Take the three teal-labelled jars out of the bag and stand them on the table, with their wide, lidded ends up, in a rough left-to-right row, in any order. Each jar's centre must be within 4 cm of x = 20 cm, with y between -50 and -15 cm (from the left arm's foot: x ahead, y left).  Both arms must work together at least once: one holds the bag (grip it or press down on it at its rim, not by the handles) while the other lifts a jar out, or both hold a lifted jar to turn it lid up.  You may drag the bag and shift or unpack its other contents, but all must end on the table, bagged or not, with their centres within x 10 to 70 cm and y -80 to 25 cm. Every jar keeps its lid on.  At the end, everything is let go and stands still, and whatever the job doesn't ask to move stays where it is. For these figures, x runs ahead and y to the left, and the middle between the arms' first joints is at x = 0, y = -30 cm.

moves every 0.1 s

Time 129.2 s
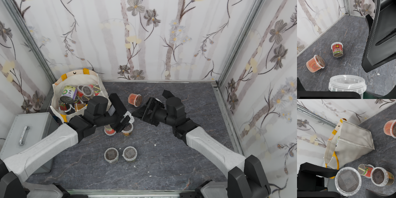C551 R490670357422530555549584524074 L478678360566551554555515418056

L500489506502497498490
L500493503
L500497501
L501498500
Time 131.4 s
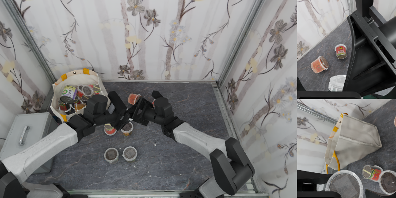C551 R478675361419528551544587522075 L478676362565550557558516420056

R499494507
R499494507500503501460
R499494507500503501460
R501498507500503500460
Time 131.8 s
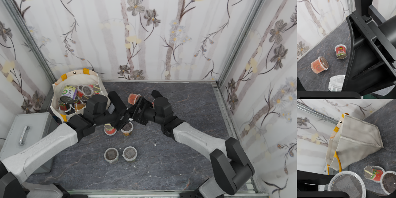C551 R478674361418527551543588522065 L478676362565550557558516420056

R501499507500503500460
R501499506500503500460
R501498506
R501498505
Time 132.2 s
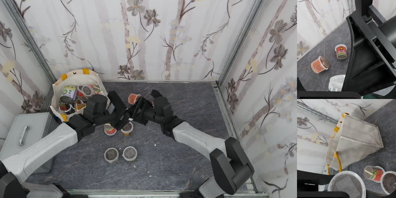C551 R477674361418528551543587522065 L478676362565550557559515420056

R501499505
R501499504 L501501499
R501499504 L501501499
R501499504 L502501499
R501499503 L502501498
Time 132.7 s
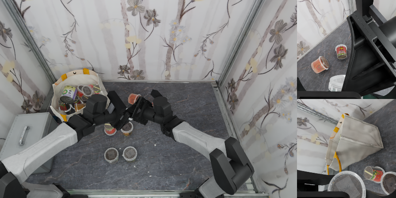C551 R477674361419528551544587522065 L478676362565550558559515421056

R501499502 L502501498
R501499502 L502501498
R501499502 L502501498
R501499502 L502501498
R501499502 L502501498
R501499502 L502501498
R501499502 L502501498
R501499502 L502501498
R501499502 L502501498
R501499502 L502501498500501500519
R501500502 L502501498500501500519
